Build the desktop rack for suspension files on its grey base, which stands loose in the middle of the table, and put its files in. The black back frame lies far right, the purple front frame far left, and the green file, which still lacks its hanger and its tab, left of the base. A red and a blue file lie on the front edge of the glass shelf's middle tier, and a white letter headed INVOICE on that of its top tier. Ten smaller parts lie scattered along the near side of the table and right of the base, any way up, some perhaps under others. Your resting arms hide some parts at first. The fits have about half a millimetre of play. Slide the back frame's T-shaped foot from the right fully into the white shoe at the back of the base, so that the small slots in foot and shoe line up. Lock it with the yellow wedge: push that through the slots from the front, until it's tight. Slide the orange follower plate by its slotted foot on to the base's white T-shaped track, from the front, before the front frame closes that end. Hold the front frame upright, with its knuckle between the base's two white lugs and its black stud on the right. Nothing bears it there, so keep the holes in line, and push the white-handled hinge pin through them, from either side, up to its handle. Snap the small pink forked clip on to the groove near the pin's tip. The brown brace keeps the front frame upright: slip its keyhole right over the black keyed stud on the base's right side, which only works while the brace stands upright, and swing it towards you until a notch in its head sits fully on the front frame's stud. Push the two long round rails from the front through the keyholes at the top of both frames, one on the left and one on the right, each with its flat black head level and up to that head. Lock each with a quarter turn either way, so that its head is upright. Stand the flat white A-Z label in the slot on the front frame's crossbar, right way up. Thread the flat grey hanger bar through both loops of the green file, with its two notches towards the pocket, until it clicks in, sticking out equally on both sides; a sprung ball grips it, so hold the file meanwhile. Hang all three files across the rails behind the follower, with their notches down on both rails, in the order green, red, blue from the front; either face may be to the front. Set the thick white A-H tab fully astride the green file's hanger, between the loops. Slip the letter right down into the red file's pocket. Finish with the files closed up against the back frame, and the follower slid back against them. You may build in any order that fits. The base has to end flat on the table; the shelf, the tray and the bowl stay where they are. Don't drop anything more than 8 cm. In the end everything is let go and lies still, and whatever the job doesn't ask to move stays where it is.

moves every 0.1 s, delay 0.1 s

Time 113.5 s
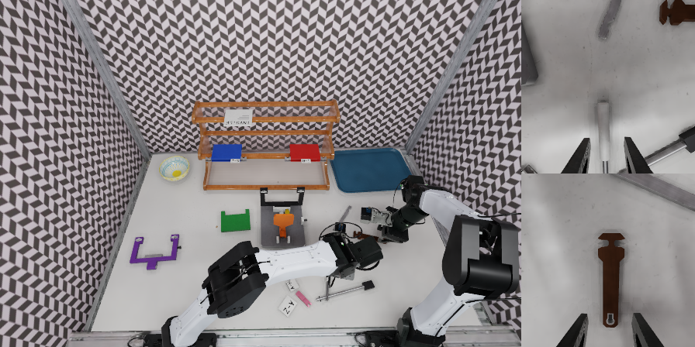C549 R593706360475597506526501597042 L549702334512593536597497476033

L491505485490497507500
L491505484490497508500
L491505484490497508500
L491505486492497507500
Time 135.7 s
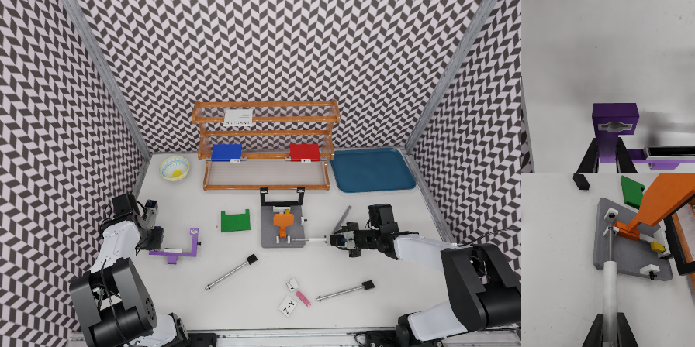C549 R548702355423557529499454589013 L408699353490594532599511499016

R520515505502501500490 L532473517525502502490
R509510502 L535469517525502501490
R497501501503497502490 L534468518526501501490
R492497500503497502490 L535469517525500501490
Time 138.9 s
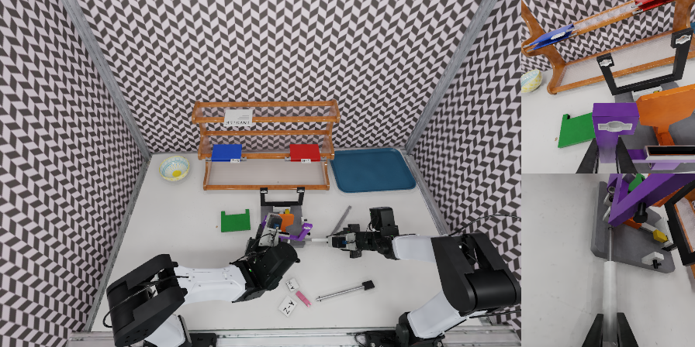C549 R550708357423556531500452588013 L497683357494531595595530496016

L509483504507497494490
L507484504507497493490
L506486504507497493490
L506489503506498493490
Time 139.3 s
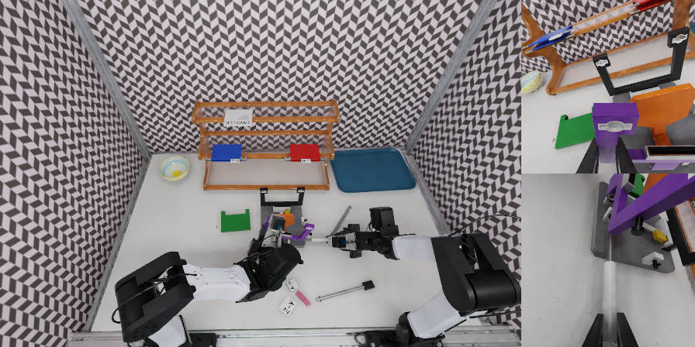C549 R550707357423556531500452587013 L498684357494530595595530497016

L505491502506498494490
L504493502505498494490
L503493501505498495490
L502492501504498496490
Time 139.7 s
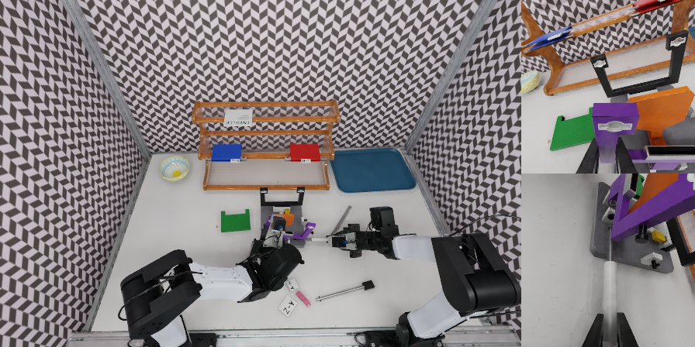C549 R550707357423556531500451587013 L499685358494528596596528498016

L501492500504498496490
L500492500504499497490
L500492500504499497490
L501491500504499497490
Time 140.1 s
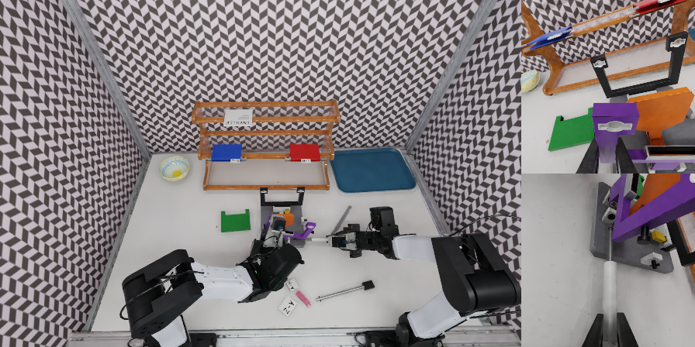C549 R550707357423556531500451587013 L500685358494527596596527498016

L501491500503499497490
L501492501503499497490
L501493501502499497490
L501495501
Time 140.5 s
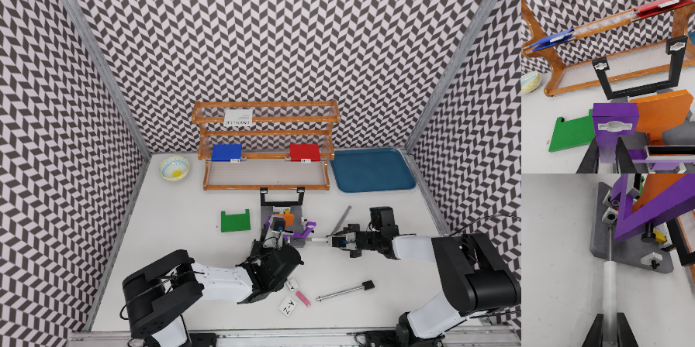C549 R550707357423556531500451587013 L500684358494526596597526499016

L501497500
L501497500
L501497500
L501498500
L501498500
L501498500
L501498501
L501498501
L501498501
L501498501
L501498500
L501499501
L502500500500500498490
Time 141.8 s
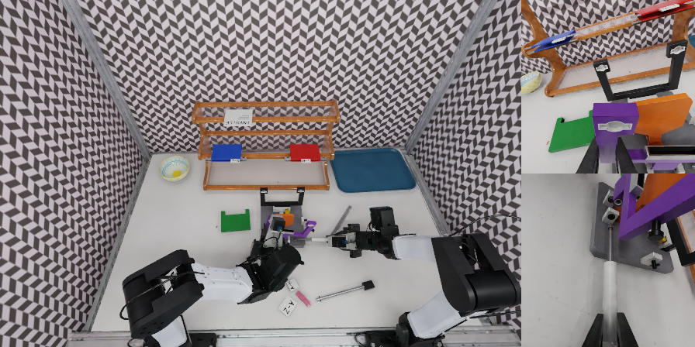C549 R550707357423556531500451587013 L500683358493525597597525500016

L501501500
L501503500
L501504500
L501505500
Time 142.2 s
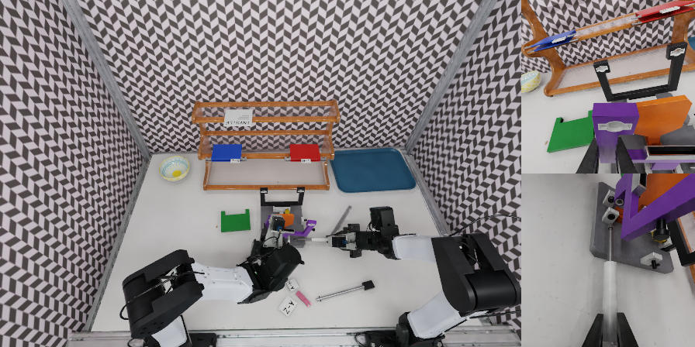C549 R550707357423556531500451587013 L500683358493525597597524501016

L501507500
L500509500
L500509500
L500510499
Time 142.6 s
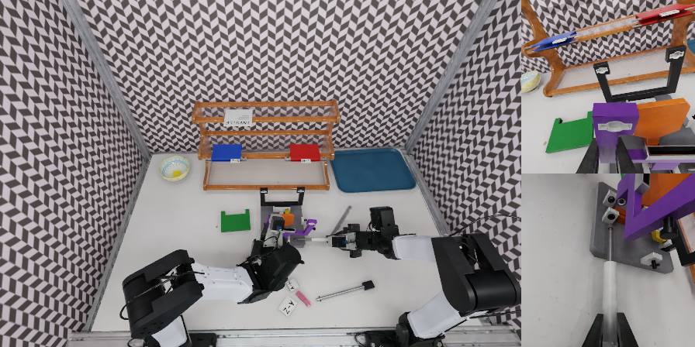C549 R550707357423556531500451587013 L500682358494524597598522501016

L499511499499501503490
L499511499498501503490
L499511499498500503490
L499511498498501503490
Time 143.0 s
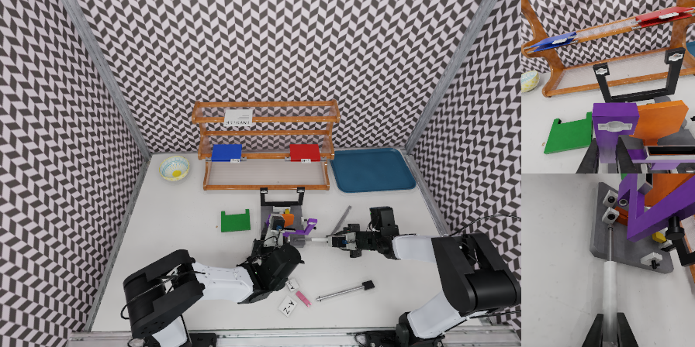C549 R550707357423556531500451587013 L500683358494524597598521501016

L498509498499501503490
L498506499
L500502500
hold
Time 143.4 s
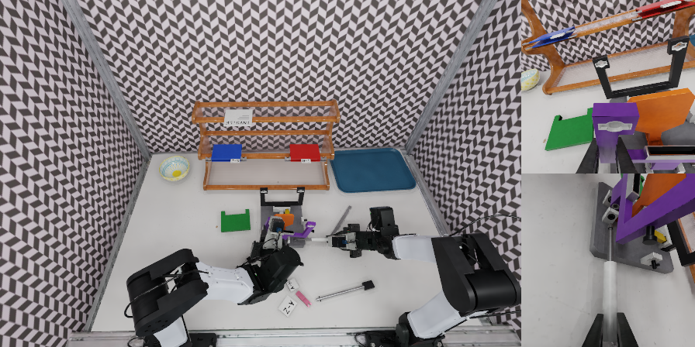C549 R550707357423556531500451587013 L500685358493525597597524501016

hold
hold
L501500500
hold
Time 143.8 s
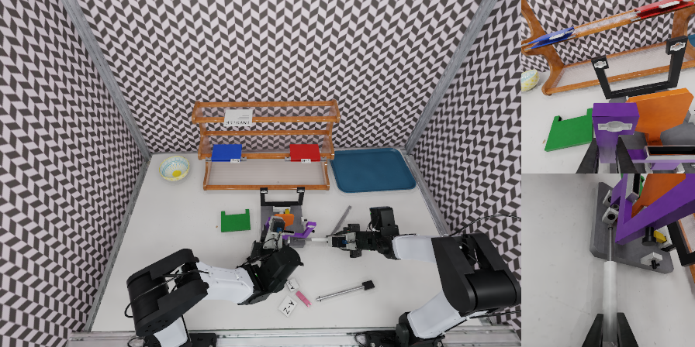C549 R550707357423556531500451587013 L500685358494525597597524500016

L501500500
L501501500
L502500500
L503500500
L504500500499500499490
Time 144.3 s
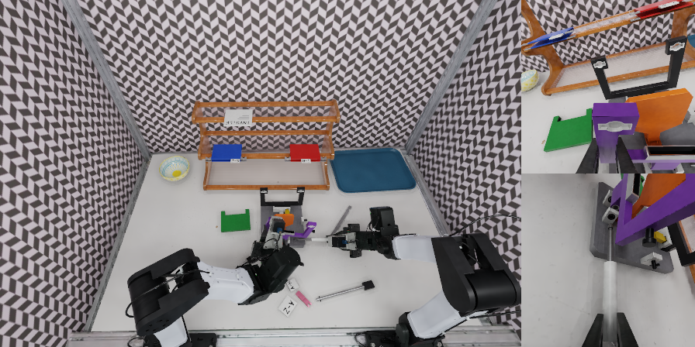C549 R550707357423556531500451587013 L500685358494525597597524500016

L506499500500500498490
L503499501
L501499502500499497490
L500498502500499495490
